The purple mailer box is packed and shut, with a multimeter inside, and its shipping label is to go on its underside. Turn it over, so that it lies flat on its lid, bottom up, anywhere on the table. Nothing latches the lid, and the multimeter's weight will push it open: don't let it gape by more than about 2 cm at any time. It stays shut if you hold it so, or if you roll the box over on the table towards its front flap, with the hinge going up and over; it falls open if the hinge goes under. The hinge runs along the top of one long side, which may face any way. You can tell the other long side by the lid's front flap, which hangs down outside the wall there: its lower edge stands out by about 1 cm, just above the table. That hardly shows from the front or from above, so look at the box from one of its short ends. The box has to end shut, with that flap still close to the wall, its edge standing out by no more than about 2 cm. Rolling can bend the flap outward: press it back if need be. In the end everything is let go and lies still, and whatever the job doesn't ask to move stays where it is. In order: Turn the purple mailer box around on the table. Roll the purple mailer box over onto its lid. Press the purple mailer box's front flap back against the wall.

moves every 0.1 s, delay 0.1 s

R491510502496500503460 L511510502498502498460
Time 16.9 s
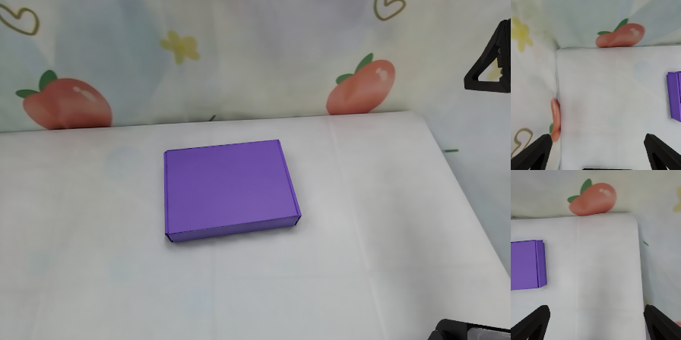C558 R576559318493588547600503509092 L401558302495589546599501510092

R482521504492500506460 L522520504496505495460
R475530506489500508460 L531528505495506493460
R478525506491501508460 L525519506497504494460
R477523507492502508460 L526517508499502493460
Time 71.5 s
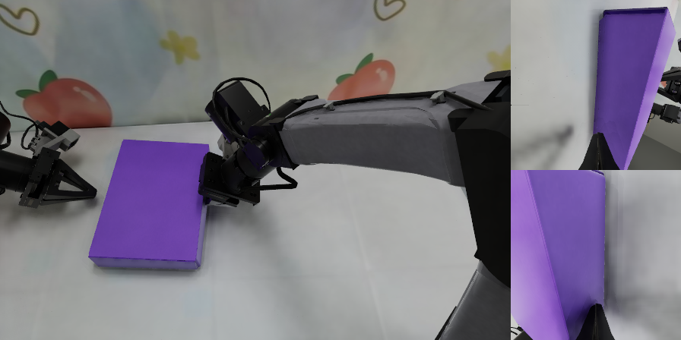C558 R485630310450586499586550497000 L435626313580560502560420505000

hold
R518490500502500497500 L495484499502499504500
R535480501505500494500 L491468498504498509500
R546463502507500492500 L486452497506496513500
R551447503509500493500 L484438496507495514500
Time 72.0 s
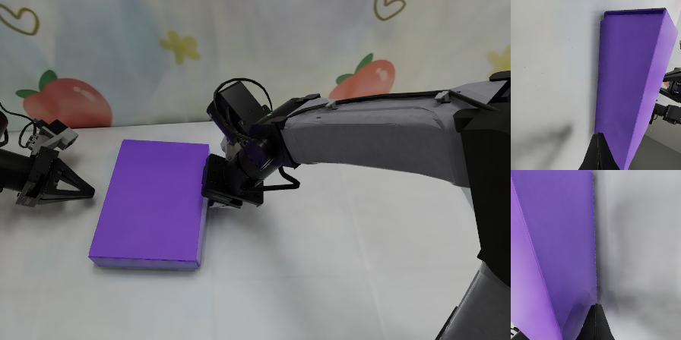C558 R489629310453588499588547497000 L434624313577564503564423503000

R550440502510500493540 L483437493506494514540
R547441499509499492540 L482442488503494514540
R543442499510499491540 L484452484502494516540
R541441499512499490540 L486457484502493517540
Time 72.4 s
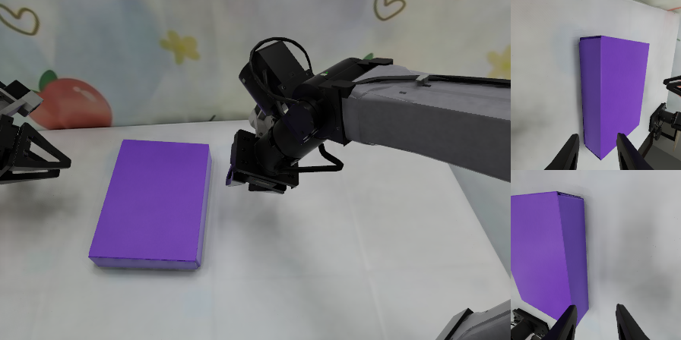C558 R501612311458590507591542499043 L429606315567573515574433498042

R532458498509499492540 L491471486501495513540
R523475497506499494527 L495482489499496508526
R516491498503499495511 L498492491498498504510
R513495499502499497500 L499494492498498502500
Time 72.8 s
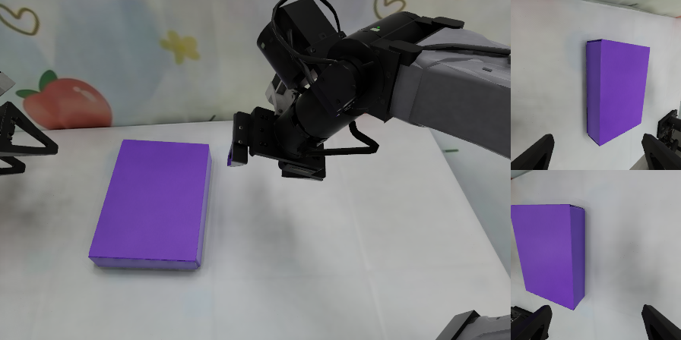C558 R507600311463592513593537503090 L425598313557580519581442500089

R510493501503499499500 L500493494
R508493502503499500500 L501493494
R506492502504500500500 L501493495
R503493501503500500500 L501493497
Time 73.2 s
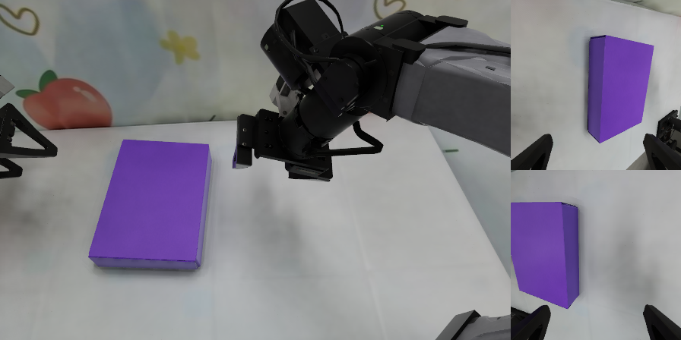C558 R509600311465593513594535503091 L425598311556581518582443502090

R502495500 L501496498
hold
hold
hold
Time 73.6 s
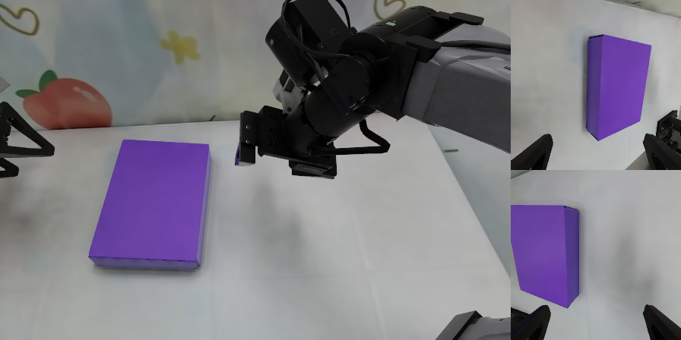C558 R510599311465593515594535504091 L425597311555581519582443502090

hold
hold
hold
hold
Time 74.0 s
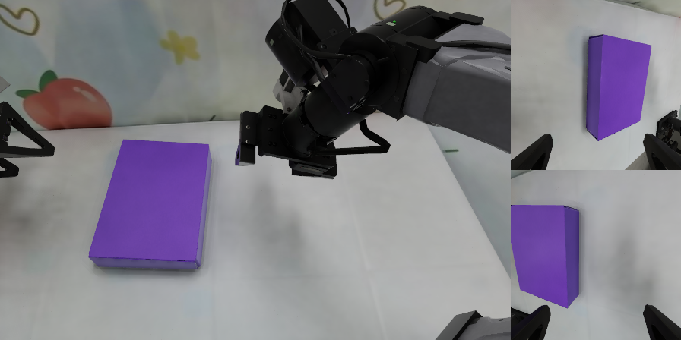C558 R510599311465593515594535504091 L425597311555581519582443502090

hold
hold
hold
hold
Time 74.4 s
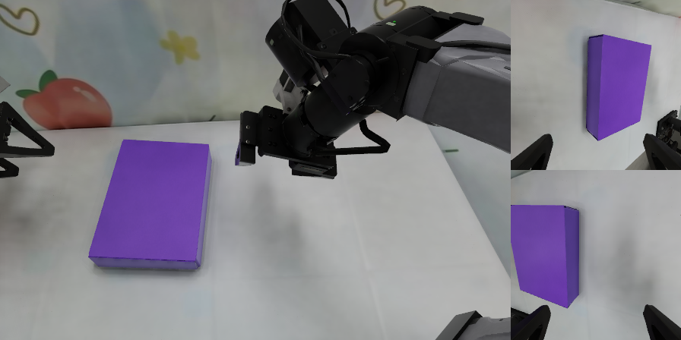C558 R510599311465593515594535504091 L425597311555581519582443502090

hold
hold
hold
hold
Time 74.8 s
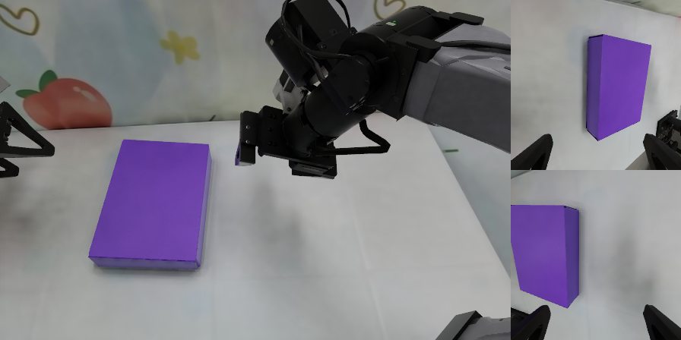C558 R510599311465593515594535504091 L425597311555581519582443502090

done
